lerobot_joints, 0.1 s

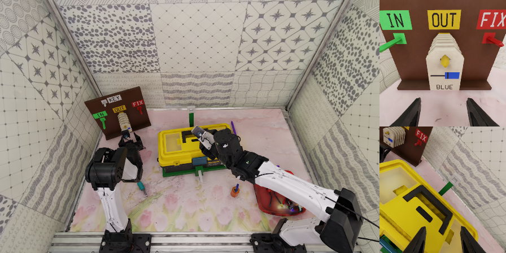R joints 47 79 65 -10 19 -26, 337 -22 272, 82 40 -41, 57 -65 51, 45. L joints -1 118 37 76 -25 -1, 466 365 94, 91 40 -11, 40 -92 -1, 59. Camera -107 29 895, 62 2 -78, 0 -100 -2
{"right_j1.pos": 47.4, "right_j2.pos": 79.4, "right_j3.pos": 64.6, "right_j4.pos": -9.8, "right_j5.pos": 19.3, "right_j6.pos": -25.7, "right_grip.pos": 49, "left_j1.pos": -1.3, "left_j2.pos": 118.0, "left_j3.pos": 36.8, "left_j4.pos": 75.6, "left_j5.pos": -24.7, "left_j6.pos": -0.8, "left_grip.pos": 64}

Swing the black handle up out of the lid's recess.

{"right_j1.pos": 42.6, "right_j2.pos": 86.2, "right_j3.pos": 74.3, "right_j4.pos": -20.0, "right_j5.pos": 8.6, "right_j6.pos": -38.9, "right_grip.pos": 48, "left_j1.pos": -1.3, "left_j2.pos": 118.0, "left_j3.pos": 36.8, "left_j4.pos": 75.6, "left_j5.pos": -24.7, "left_j6.pos": -0.8, "left_grip.pos": 65}
